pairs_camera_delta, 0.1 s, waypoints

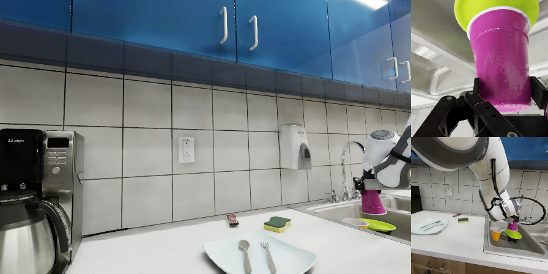R 756 254 934, 32 77 55, -93 14 33, 62. Camera 417, -2 -100 8

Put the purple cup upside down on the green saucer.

position x=+25 y=+39 z=+15 rotation rx=+3.3 ry=+4.5 rz=+3.3 grip=-1
